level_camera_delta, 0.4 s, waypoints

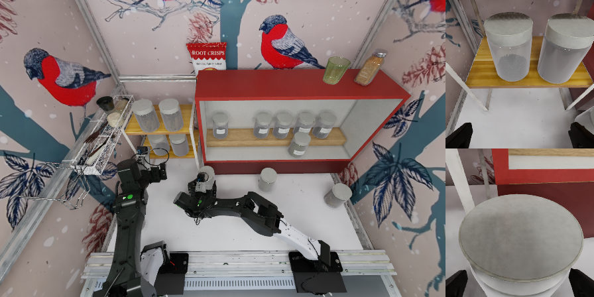R -87 812 468, 17 26 95, 99 -3 -16, 91. L -291 626 443, -1 44 90, 100 0 1, 92. Camera 883, 0 76 65, 100 0 0

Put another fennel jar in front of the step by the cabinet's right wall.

R500510520497497501501 L500500500500500500500
